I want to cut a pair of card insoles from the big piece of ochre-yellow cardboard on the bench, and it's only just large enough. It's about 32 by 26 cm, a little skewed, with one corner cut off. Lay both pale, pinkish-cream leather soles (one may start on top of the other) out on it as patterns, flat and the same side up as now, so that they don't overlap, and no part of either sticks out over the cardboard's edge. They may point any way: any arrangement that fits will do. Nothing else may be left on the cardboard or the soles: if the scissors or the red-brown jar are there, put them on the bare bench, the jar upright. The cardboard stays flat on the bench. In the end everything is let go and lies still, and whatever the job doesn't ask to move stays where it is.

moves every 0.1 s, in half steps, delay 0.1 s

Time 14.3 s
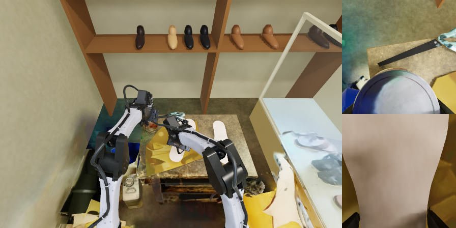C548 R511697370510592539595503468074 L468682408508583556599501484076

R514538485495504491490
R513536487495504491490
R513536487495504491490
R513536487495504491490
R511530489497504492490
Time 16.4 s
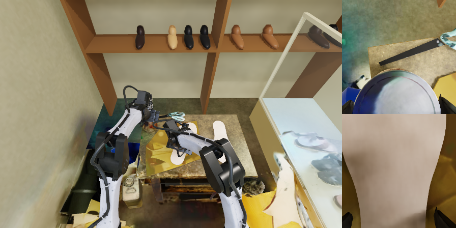C548 R513703369515592537594498467091 L467683408508583556599501485091

R491430511515500510500 L500408500516500498500
R490408515521500512500 L500386498522500496500
R490398515523500514500 L500376496524500496500
R514410518517498510500 L492388475514500497500
R540426520512496503500 L484406458506498499500
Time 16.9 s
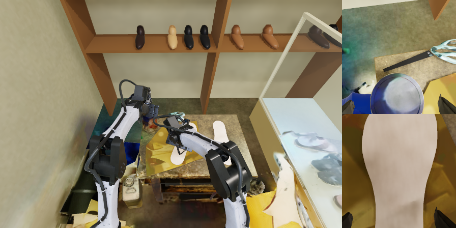C548 R512692370510589544594506467091 L467668408509577564599501485091

R537452514506494501500 L485436464
R553470517504490498500 L479452454498498500500
R561480516504486498500 L474466437494498501500
R572484521504484496500 L469466425492496501500
R576482522504482496500 L467456424
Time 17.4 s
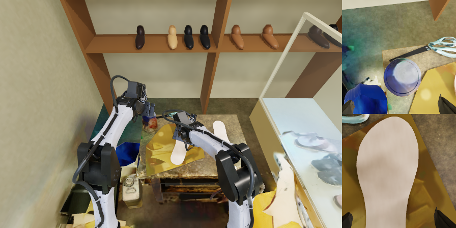C548 R522688374510587548595506468091 L463658398508578562599501487091

R574480523507480495500 L468452422498496500500
R570482521506480497500 L466458422494496501500
R570482521505478494500 L468462422494498501500
R570484523504478496500 L469466425494498501500
R568484523506478497500 L469468425494498499500
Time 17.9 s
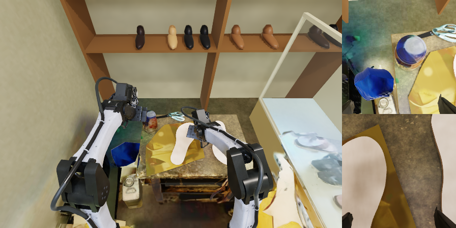C548 R540689379510586550596504474091 L455650382505580559600501491091

R570484523506478497500 L471466425494498499500
R570486521504478496500 L472466423494498499500
R568486525504478496500 L474468423494500499500
R564490524506478497500 L476468423494500497500
R561492528506478497500 L474470423494500497500
